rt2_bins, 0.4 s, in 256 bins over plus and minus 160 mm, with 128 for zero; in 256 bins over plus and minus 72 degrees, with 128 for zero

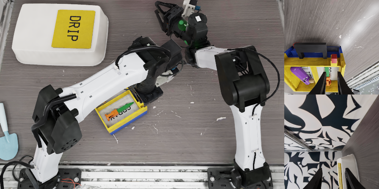R 572 -56 118, 75 66 -4, -3 -2 -100, 40. L 245 4 116, -4 9 -99, -84 -54 -1, 22. Camera -8 -7 851, 33 1 -94, 0 -100 -2

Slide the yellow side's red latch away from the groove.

0 128 128 129 128 127 128 146 128 128 128 128 128 128 198
